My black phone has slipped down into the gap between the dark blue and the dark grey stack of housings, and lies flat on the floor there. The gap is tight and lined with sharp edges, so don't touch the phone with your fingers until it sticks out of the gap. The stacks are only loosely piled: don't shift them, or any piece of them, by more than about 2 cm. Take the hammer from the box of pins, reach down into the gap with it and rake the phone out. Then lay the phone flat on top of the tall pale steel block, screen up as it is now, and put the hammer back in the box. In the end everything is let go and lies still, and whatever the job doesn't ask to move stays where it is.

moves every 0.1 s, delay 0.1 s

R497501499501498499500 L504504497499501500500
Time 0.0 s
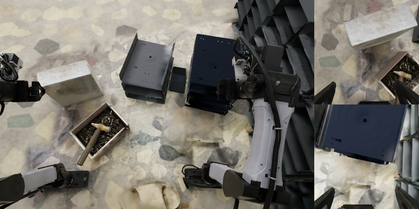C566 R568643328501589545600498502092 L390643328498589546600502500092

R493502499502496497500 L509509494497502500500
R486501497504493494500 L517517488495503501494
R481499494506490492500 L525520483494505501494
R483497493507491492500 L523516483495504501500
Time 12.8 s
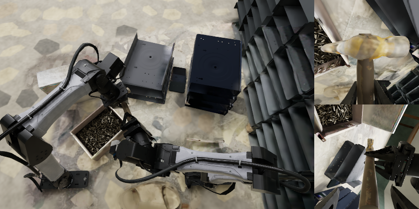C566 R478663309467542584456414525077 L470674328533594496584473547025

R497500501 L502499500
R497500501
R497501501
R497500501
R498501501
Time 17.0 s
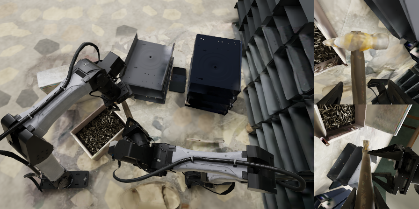C566 R476665309467544583456415527024 L471673328534594496584472547069

R503493501 L498502498
R503493501 L499502498
R504493501 L499502498
R503493501 L499502498
R504493501 L499502498
R504493501 L499502498
R503493501 L499502498
R503493501
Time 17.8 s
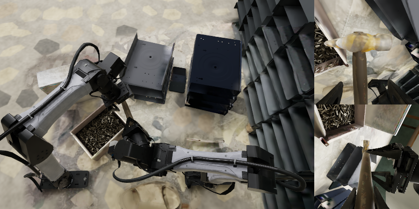C566 R476665309467544583456415527024 L471674328533594496584472547069

R504493501
R504493501
R503493501
R503493501
R504493501
R504493501 L496489500
R503493501 L492478500
R503493501 L484466500503504502500
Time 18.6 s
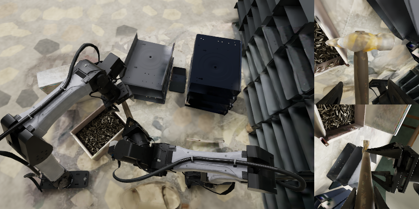C566 R476665309467544583456415527024 L469673326531595493584475548069

R504493501 L480458504509508503500
R503493501 L485469507509508502500
R506490502501503504490 L483482506512511504507
R509486503500505505490 L480493502513514508507
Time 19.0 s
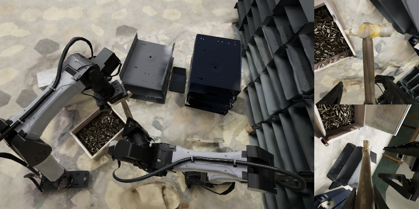C566 R476665309467544583456415528024 L465664325528596497588475540073

R516477506499510510490 L475498496514517511508
R521467508498515515490 L473503493513518514505
R522454510498519522490 L475505493514520515507
R523446512499522526490 L477506494514521515505
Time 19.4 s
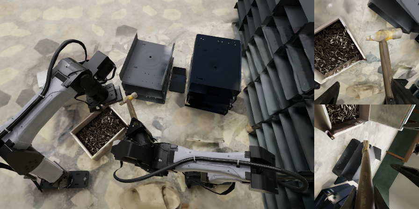C566 R482664309474547584460415535024 L458663321518598506595481523083

R526446514499524528490 L476506494514520516506
R527448515499524527490 L476505494513520516500
R528451515498524527490 L478504495512518514505
R527453514498524527490 L481503498510516513500
